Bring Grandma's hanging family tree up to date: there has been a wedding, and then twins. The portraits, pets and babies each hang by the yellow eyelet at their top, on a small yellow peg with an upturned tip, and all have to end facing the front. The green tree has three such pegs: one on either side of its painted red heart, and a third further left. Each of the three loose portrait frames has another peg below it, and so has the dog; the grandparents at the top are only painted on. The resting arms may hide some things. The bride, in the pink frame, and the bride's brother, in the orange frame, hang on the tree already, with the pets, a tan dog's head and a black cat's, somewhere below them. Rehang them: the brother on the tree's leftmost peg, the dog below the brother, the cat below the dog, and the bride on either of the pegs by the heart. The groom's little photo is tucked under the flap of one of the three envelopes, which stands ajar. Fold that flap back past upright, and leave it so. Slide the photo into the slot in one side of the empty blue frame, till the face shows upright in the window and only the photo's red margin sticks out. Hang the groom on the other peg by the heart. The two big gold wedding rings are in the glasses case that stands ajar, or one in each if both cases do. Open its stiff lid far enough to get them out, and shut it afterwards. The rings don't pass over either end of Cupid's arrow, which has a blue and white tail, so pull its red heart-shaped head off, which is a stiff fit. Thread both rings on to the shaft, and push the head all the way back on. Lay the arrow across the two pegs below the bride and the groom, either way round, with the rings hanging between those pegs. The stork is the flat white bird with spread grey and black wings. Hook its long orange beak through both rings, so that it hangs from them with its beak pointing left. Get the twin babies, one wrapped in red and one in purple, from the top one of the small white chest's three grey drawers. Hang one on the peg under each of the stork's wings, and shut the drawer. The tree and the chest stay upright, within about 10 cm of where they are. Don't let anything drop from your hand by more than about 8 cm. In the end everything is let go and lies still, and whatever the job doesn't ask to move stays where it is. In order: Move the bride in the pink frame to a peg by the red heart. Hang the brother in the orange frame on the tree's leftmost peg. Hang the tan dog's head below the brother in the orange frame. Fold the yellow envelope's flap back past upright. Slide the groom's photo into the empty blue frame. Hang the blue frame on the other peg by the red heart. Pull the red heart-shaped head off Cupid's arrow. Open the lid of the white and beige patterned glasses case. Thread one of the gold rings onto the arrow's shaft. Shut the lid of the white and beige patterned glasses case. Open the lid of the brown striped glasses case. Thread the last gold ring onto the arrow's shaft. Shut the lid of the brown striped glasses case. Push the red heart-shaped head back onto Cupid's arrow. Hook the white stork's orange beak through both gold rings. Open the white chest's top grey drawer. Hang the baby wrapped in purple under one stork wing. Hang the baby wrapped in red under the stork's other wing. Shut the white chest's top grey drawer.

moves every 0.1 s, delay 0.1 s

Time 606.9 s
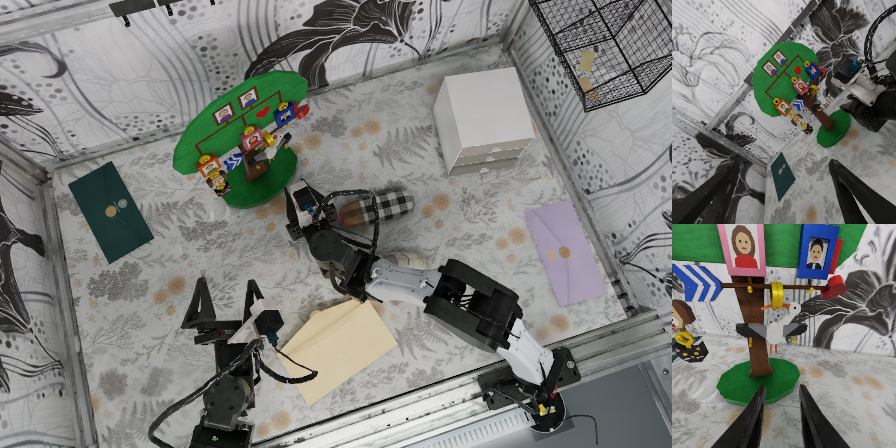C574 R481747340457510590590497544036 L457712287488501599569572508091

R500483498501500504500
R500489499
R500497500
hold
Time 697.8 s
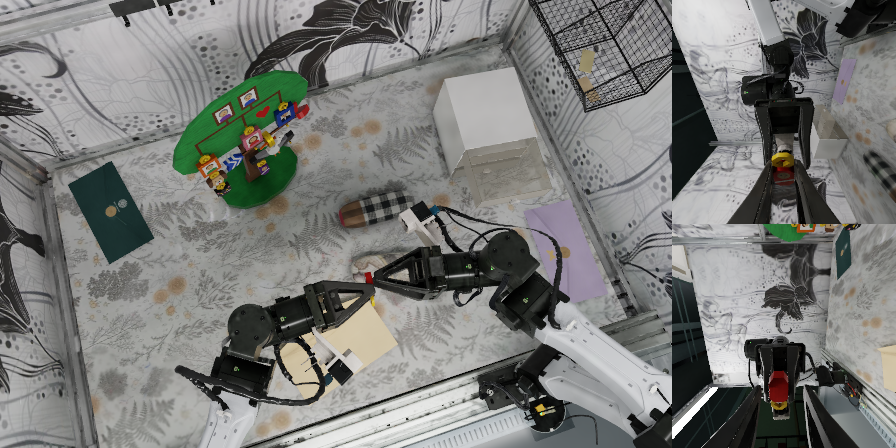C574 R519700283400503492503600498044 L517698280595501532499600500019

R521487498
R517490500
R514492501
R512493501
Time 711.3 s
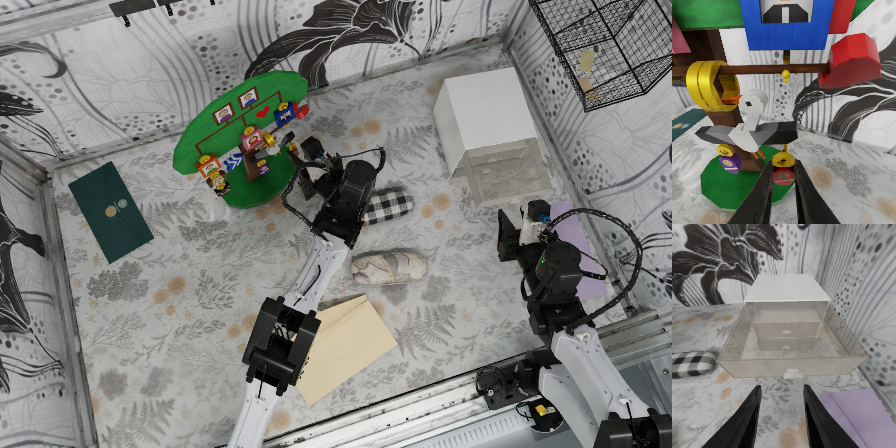C574 R590750328486536592599501515044 L480747361437518576577502563019

hold
L499499501
L499499502501501500490
L498499503501502500490
L497499504
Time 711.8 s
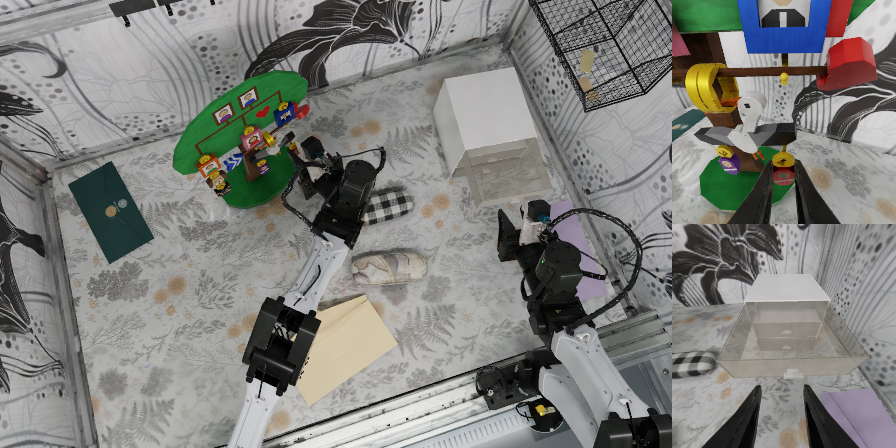C574 R590750328486536592599501515044 L481746361438517576578502563019

L496501503
L497502501
L498502500
L499503499
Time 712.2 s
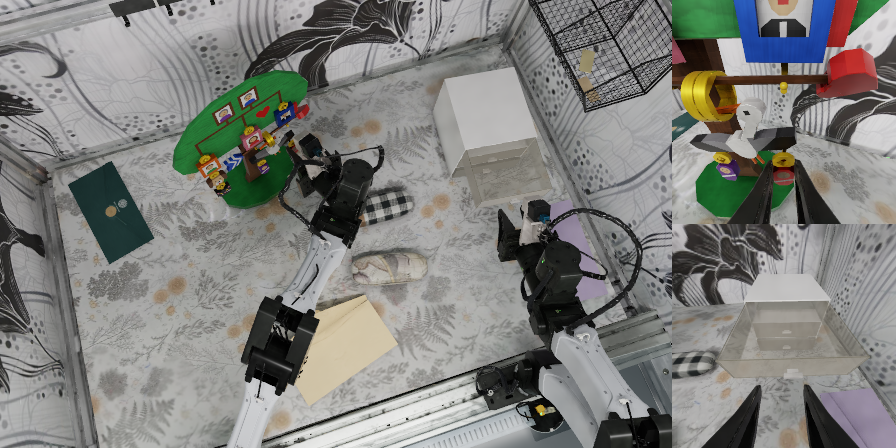C574 R590750328486536592599501515044 L480746362439517577578501562019

L499503499
L499503499
L499503499
L499503499
L499503499
L499503499
L499503499
L499503499
L499503499
L499502499
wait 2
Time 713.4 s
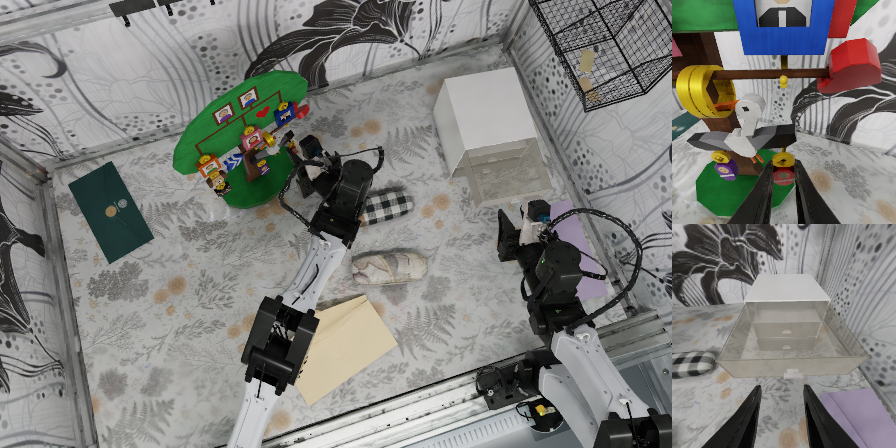C574 R590750328486536592599501515044 L480746362439517577579502562019

hold
hold
hold
hold
hold
L499499500
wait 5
L499498501
L499498501
L499498501
L500498501
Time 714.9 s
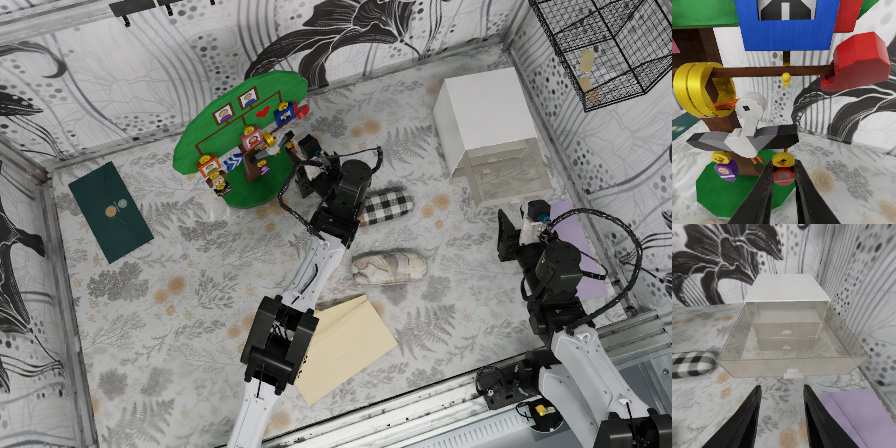C574 R590750328486536592599501515044 L479747362439517577579502562019

L500498501
L500498500
L500498500
L500498500
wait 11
L500499502500501500490
L499499503500502500490
L498499504
L497499504500503499490
L498499503
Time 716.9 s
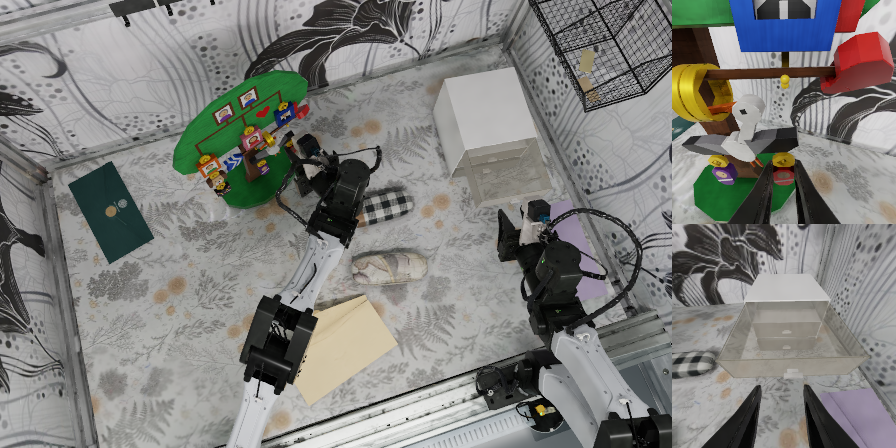C574 R590750328486536592599501515044 L479747363440517578579502561019

hold
L501496501
L502495500
L502495500
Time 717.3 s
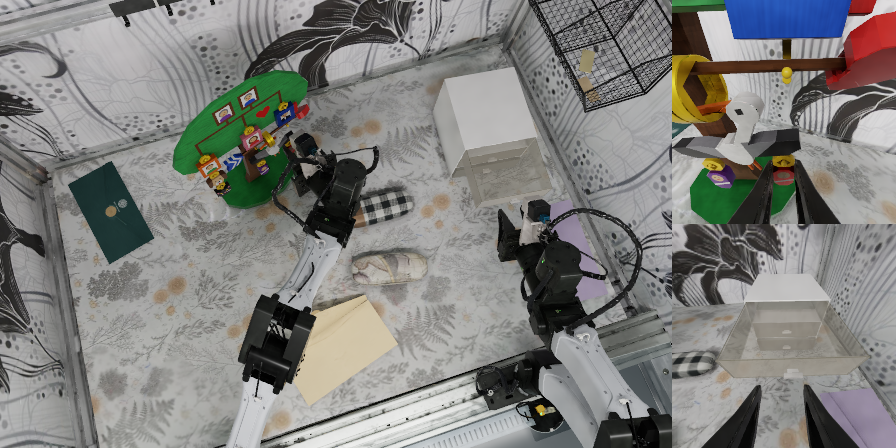C574 R590750328486536592599501515044 L478748363441518579580502560019

L501496500
L501495500
L501496500
L501495500
L501496500
L501495500
L501495500
L501495500
L501495500
L501495500
L501496500
L501496500
L501496500
L501496500
L501496500
L501496500
L501496500
L501496500
L501496500
L501496500
L500496500
L501496500
L501496500
L501498500
L501498500
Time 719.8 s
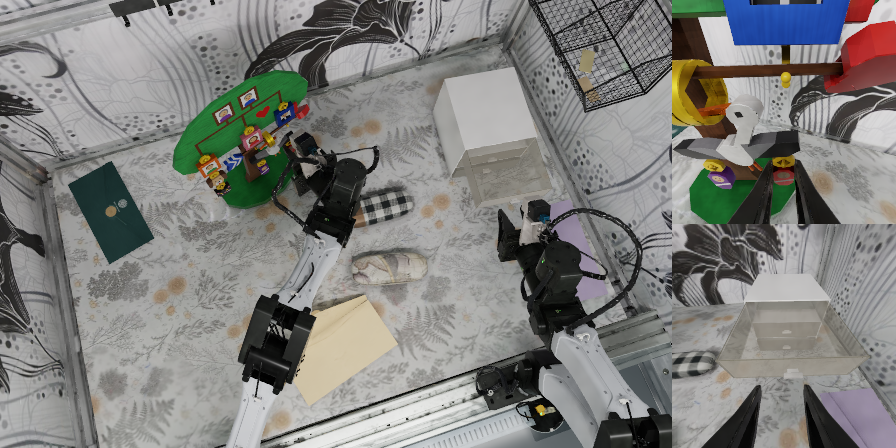C574 R590750327486536592599501515044 L478747363441518579580502559019

L501498500
R504502506500498500500 L500499500
R509503511500496500500 L500500500
R506502521501496500500
R499494530503495500500
R490483540507495500500 L500500500500500500517
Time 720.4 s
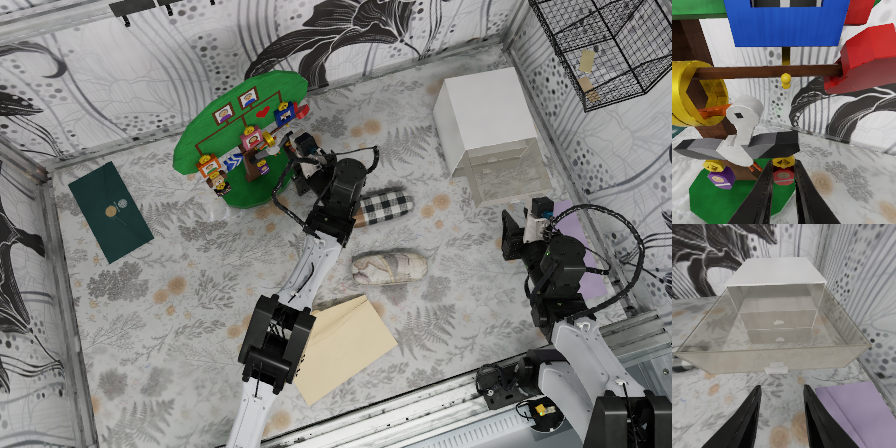C574 R593756329486543589599502514044 L478747364441518579580501559019

R490474547510496500500 L500500500500499500517
R489475548510497500500 L504499495500497501515
R489476549510498500500 L507499491501495502500
R489477549509499500500 L510494485501494502500
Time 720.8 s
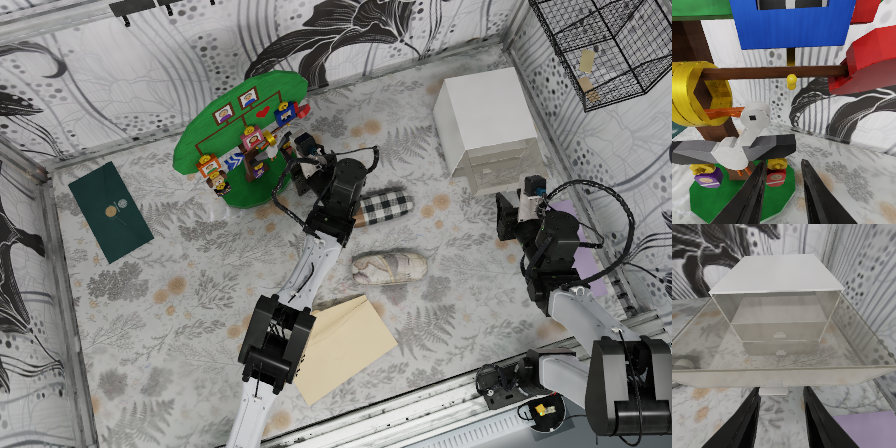C574 R591756341484544589599502517044 L478747363441518579580501560034

R490478549509499500500 L514491481501495502500
R492478544508500500500 L518482475500496501500
R493480539507500500500 L519477470500497501500
R495483526506500501500 L511484477499497500500
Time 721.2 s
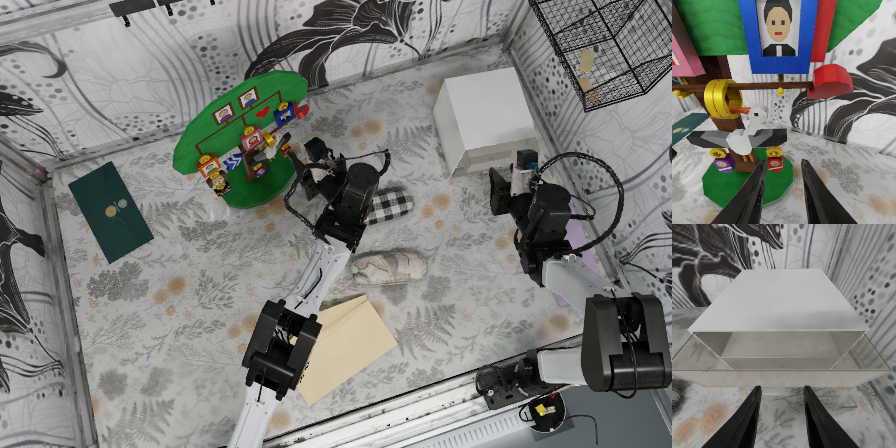C574 R589755352483541589598502518044 L482744360439516578579502562034

R495486521505500501500 L501488473498497501500
R495488519505500501500 L492493469497496501500
R496488518504500501500 L488500471496496502500
R496488515504500501500 L489491470498497501500
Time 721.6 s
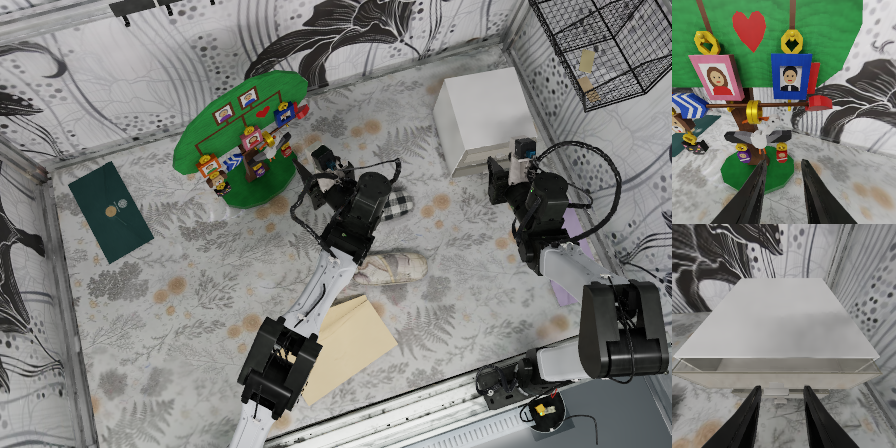C574 R588753358483540590598501518044 L486735352439515578579501562034

R497488511504500501500 L490487468
R497490509504500501500 L491489469
R497491508503500501500 L494488471
R497491508503500501500 L496492474
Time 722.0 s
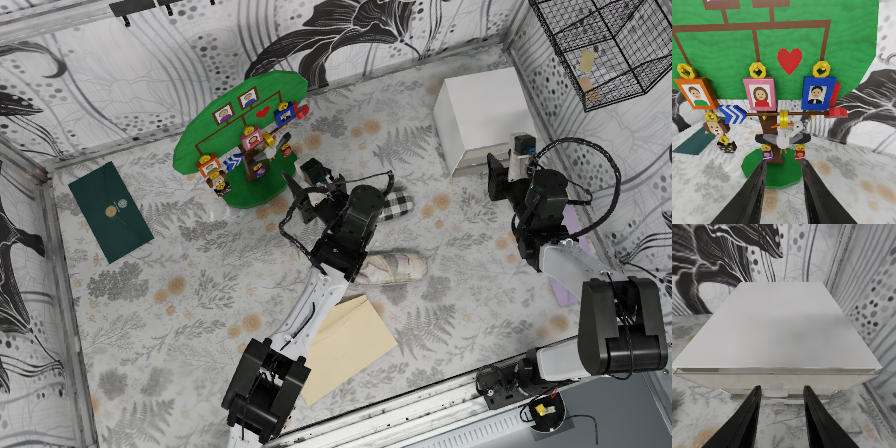C574 R588752359483539590598501518044 L481727342438515577578501563034

R497491508503500501500 L495499476497498501500
R497491508503500501500 L495502479496498502500
R497491508503500501500 L496504483496498502500
R498493507503500501500 L497506485496498502500
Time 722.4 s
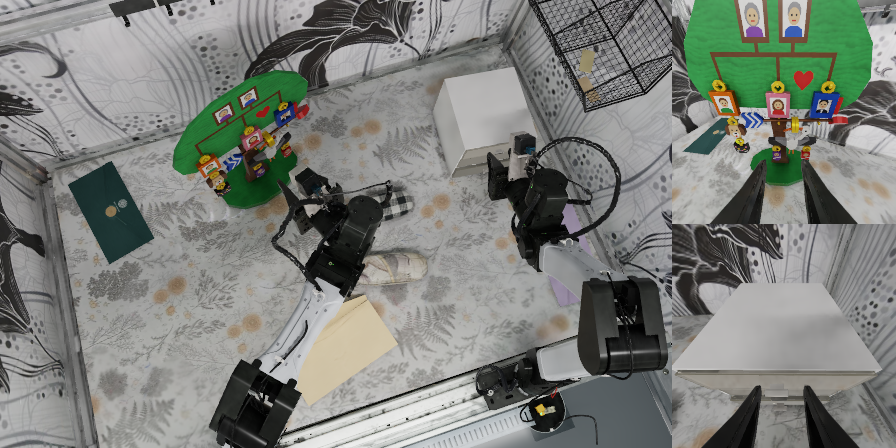C574 R588752360483539591598501519044 L480721336438514577578500563034

R498495505 L498507487497498502500
R499496503 L498508488497498502500
R499496503 L498507488497498502500
R499496503 L498506489497498501500
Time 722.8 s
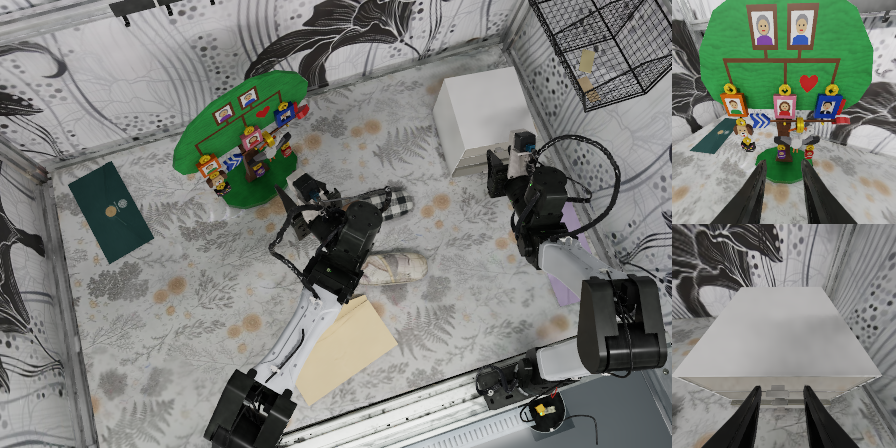C574 R588751361483538591598501518044 L479720333438514577578500563034

R499497503 L498506489497498501500
R499496503 L498508492497498501500
R499496503 L499511493497498502500
R499496503 L499513495496498502500
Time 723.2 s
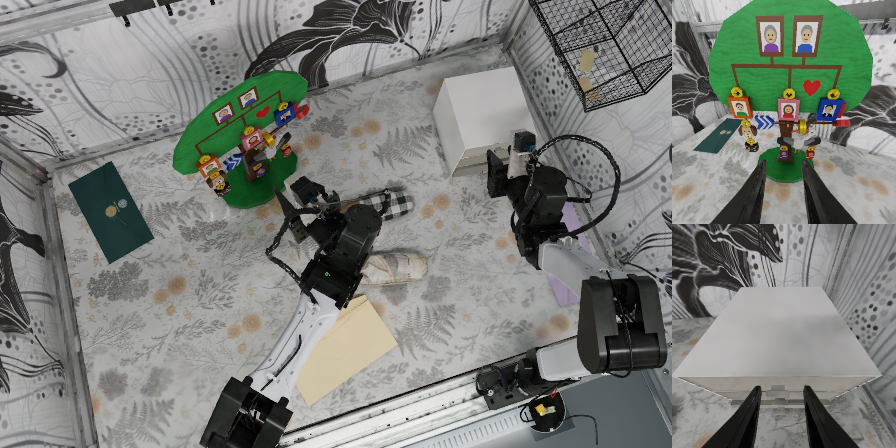C574 R588751361483538591598501518044 L479718331438514577578499563034

R499496503 L500514496496499502500
R499496503 L500512496497499502500
R499496502 L500512496497499502500
R499497502 L500511496497499502500
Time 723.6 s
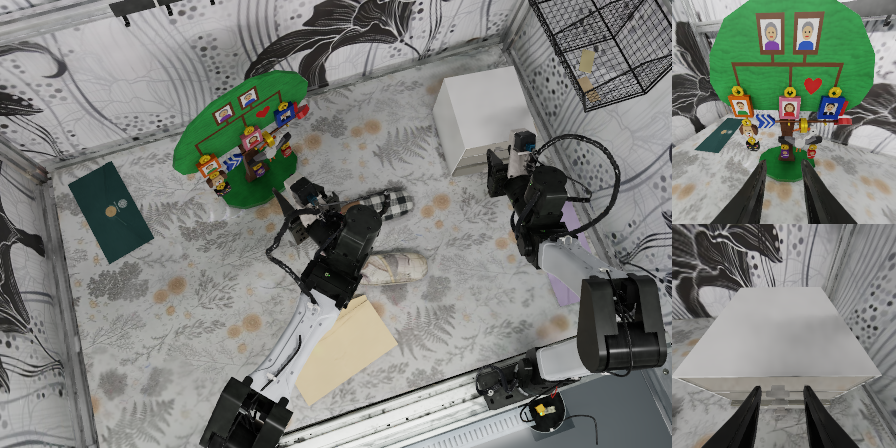C574 R588751361483538591598501518044 L479719331437515577577500563034

R499497501 L501509497
R499497501 L501509497
R499497501 L501509497
R499497501 L501509497
R499497501 L501509497
R499497501 L501509497
R499497501 L500509497
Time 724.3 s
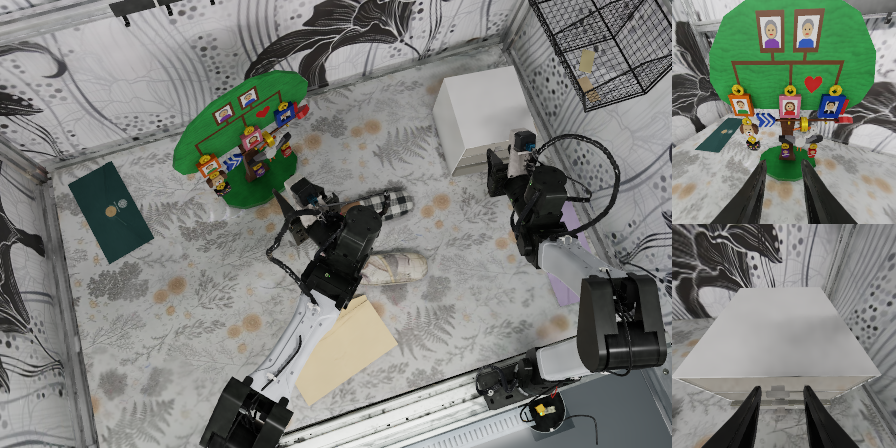C574 R588751361483538591598501518044 L479719330437515577577501563034

R499497501 L499508498
R499497501 L499507499
R499497501 L499505500
R499497501 L499505500
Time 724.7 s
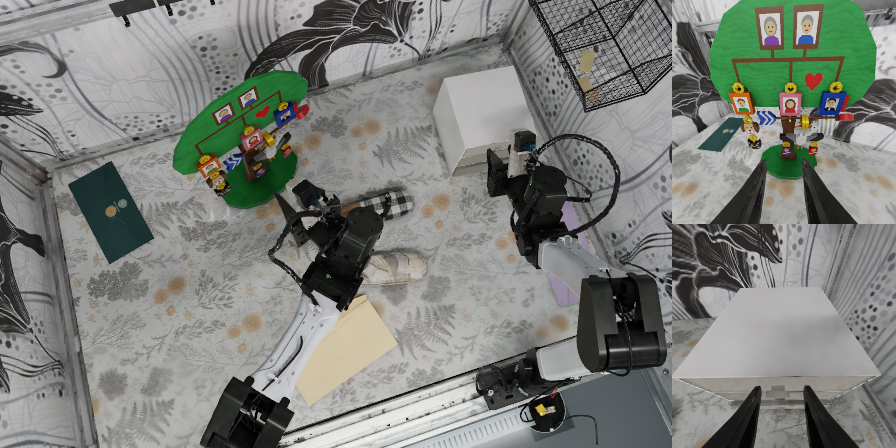C574 R588751361483538591598501518044 L479720330437515576577502563034

R500497501 L499505500
R500497501 L499505500
R500497501 L499505500
R500497501 L499505500
R500497501 L500504500
R500497501 L500504500
R500497501 L500504501
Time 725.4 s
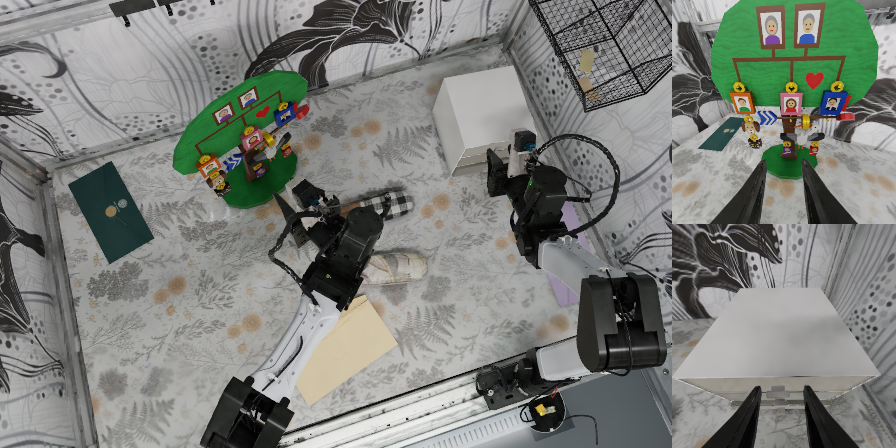C574 R588751361483537591598501518044 L479720329437515576577502564034

R500498500 L500504501
L500504501
L500504501
L500504501
L500504501
L500504501
L500504501
L500503501
L500503501
L500503501
L500503501
L500503501
L500503501
L501503501
L501503501
hold
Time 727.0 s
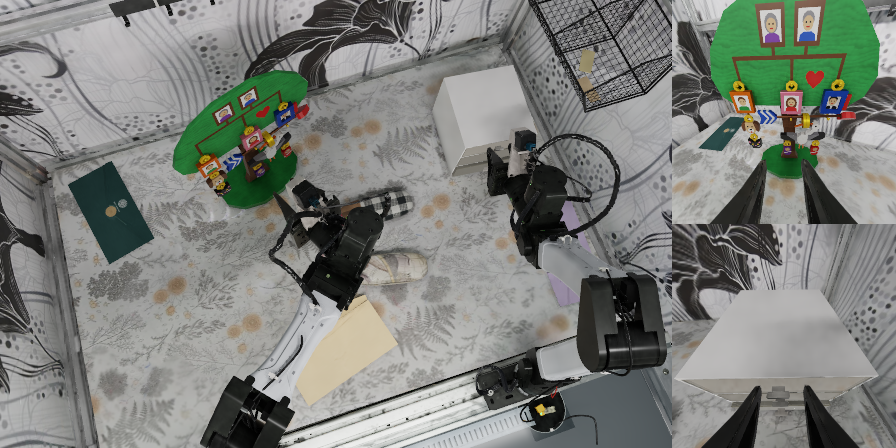C574 R588751362483537591598501518044 L479721330437515576577503564034

hold
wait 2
R501496491
R503492482
R506487468
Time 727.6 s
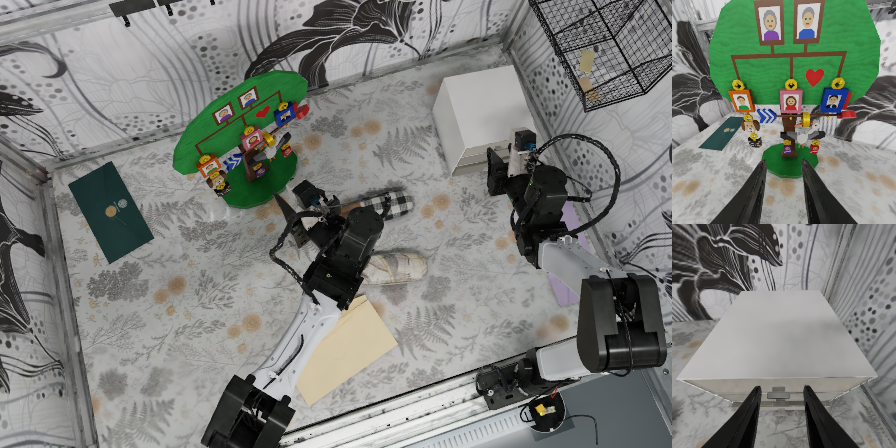C574 R587749361482535592598501518044 L479721330437516576577503564034

R508492457497501499500
R509504458493501499500
R510514461490502499500
R511522465488502498500
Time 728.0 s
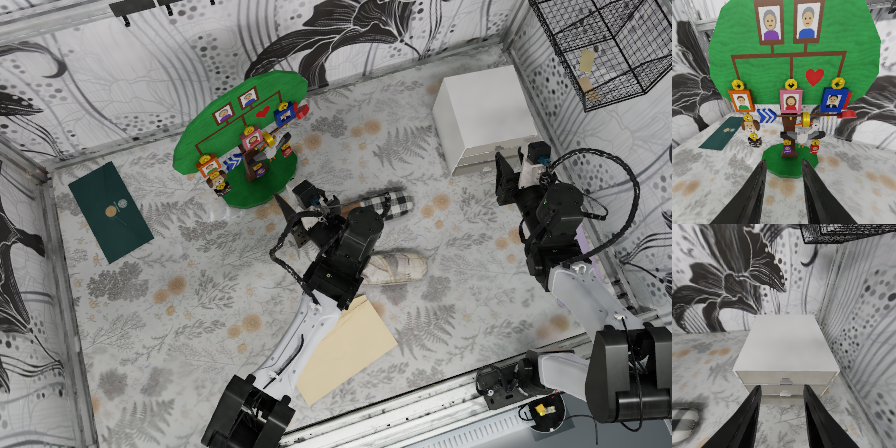C574 R587737353481526595598500520044 L479721330437516576577503564034

R510526466487501498500
R509526470488501498500
R508526474488501498500
R506529480488501498500
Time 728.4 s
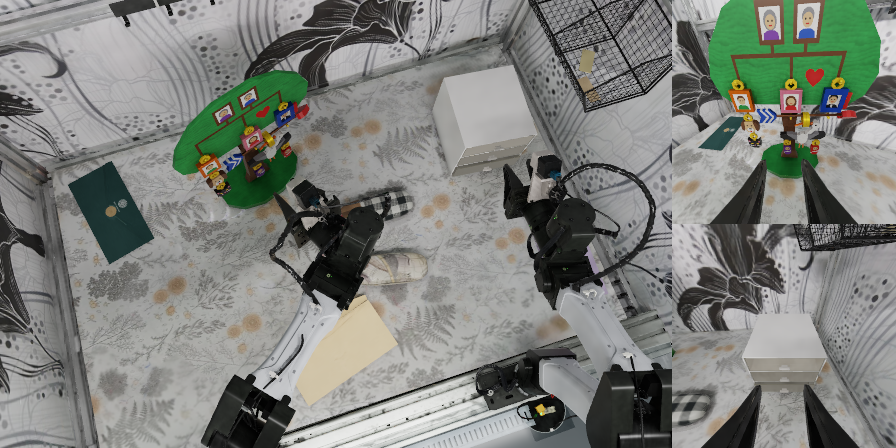C574 R589733345481526595598500520044 L479721330437516576577503564034

R506529482488502499500
R506529483488502499500
R506528482489502499500
R507526483490502499500
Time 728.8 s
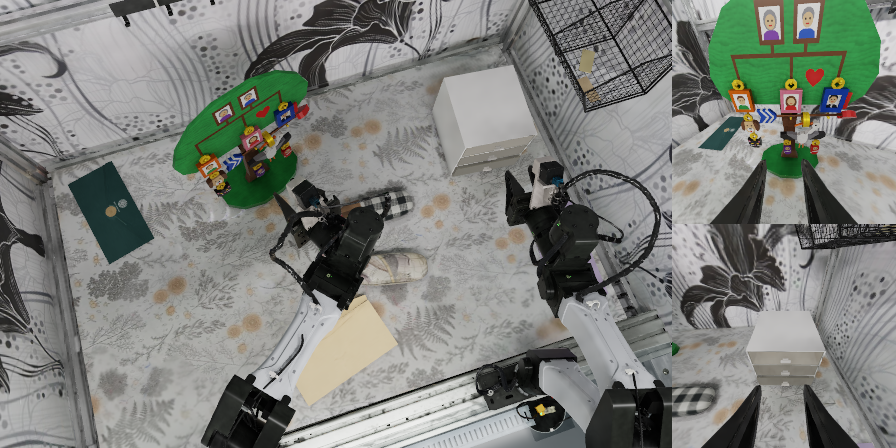C574 R590733341481528594598501520044 L479721330437516576577503564034

R507526483490502499500
R506527485489502499500
R505527487489501499500
R505529490489501498500
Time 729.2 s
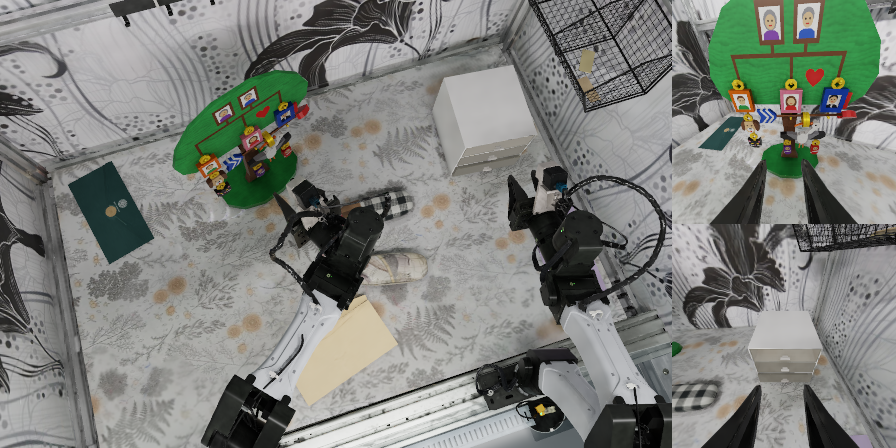C574 R590732339481527594598501520044 L479721330437516576577503564034

R505529491490502498500
R504528492490502498500
R504527492490502499500
R504527492491502499500
R504526493491502499500
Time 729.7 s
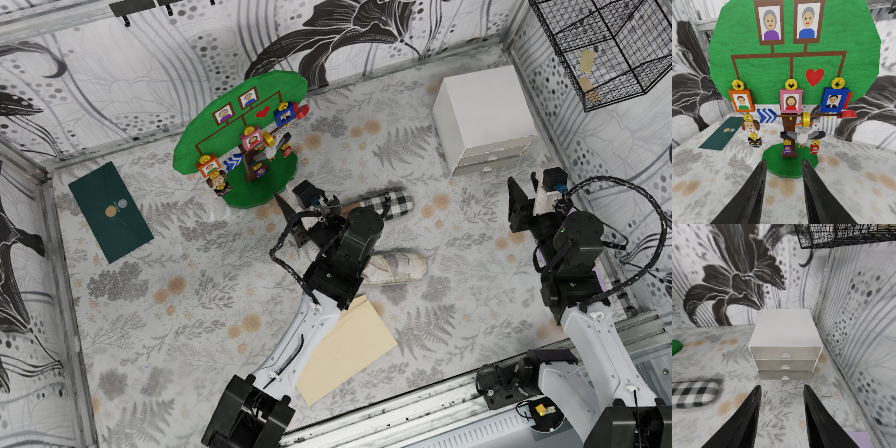C574 R591733338481529594598501520044 L479721330437516576577503564034

R504526493491502499500
R504525493491502499500
R504525493491502499500
R504525493491502499500
R504525493491502499500
R504525493491502499500
R504523493492502499500
R504517495494502499500
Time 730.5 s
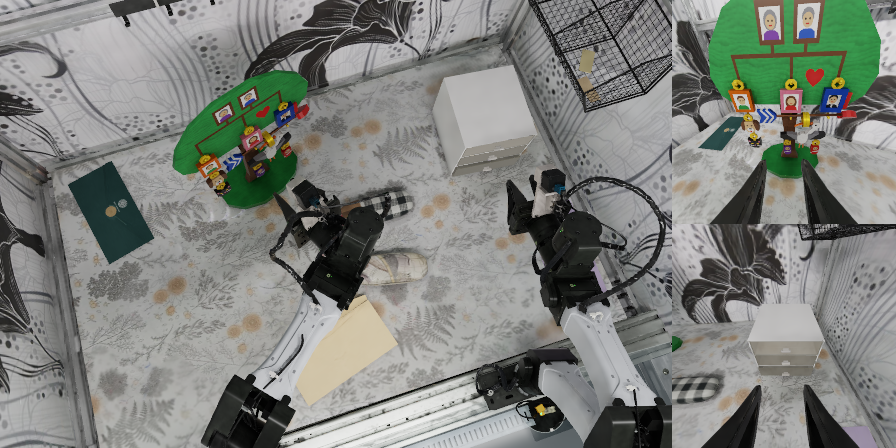C574 R591736337481532593598502520044 L479721330437516576577503564034

R503509498497501499500
R503504499
R503503500
R503503500
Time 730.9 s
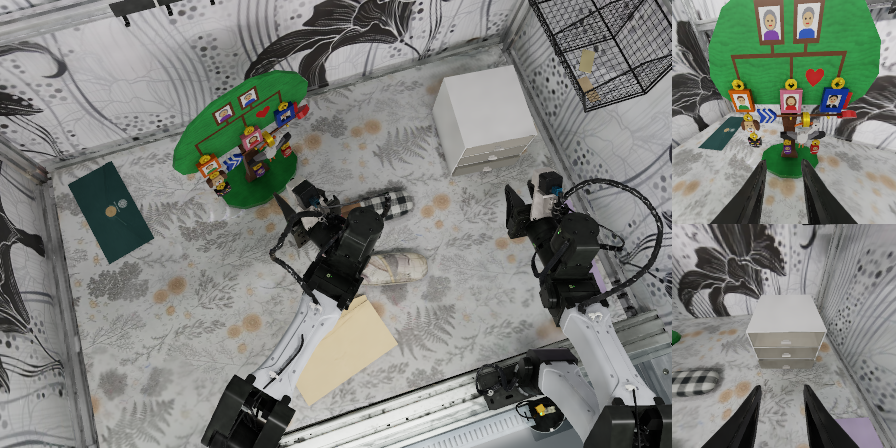C574 R591738336481535592598502520044 L479721330437516576577503564034

R503503500
R502503500
R502503500
R502503500
R502503500
R502503500
R502503500
R501503500
R501502500
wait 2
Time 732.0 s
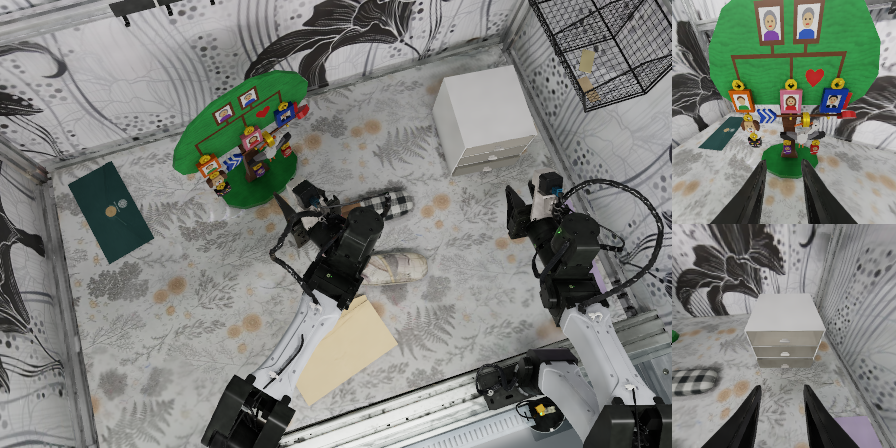C574 R591739336481536592598502519044 L479721330437515576577503564034

hold
hold
hold
hold
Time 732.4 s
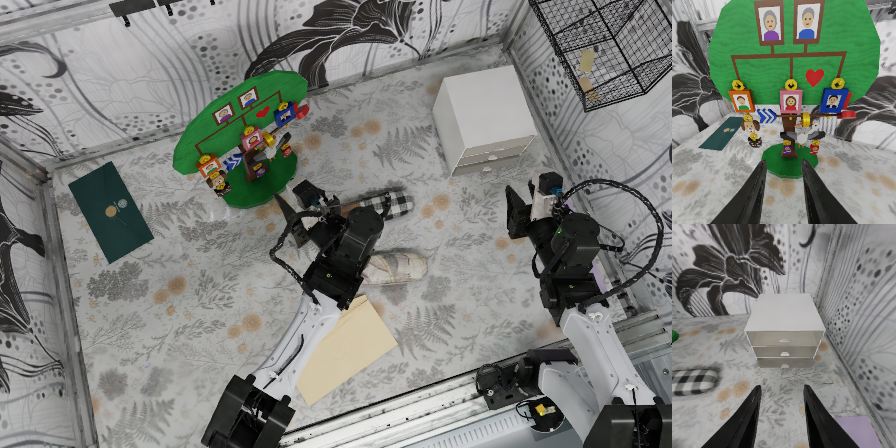C574 R591739336482536592598501519044 L479721330437515576577503564034

hold
hold
hold
hold
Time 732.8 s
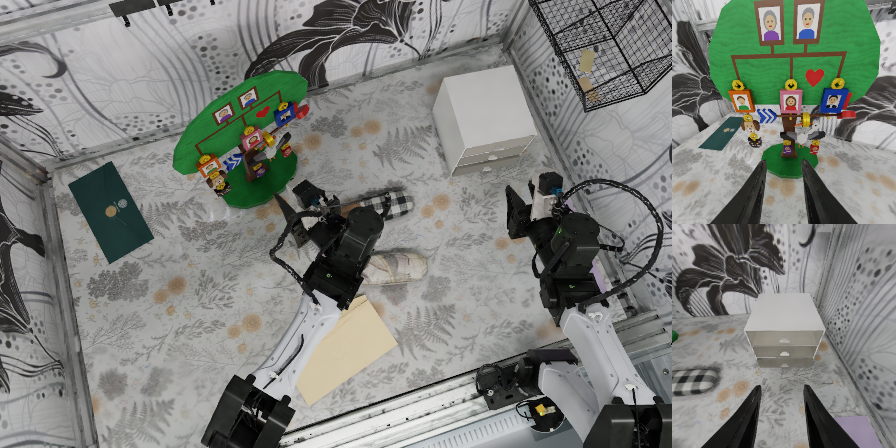C574 R591739336482536591598501519044 L479721330437515576577503564034

done
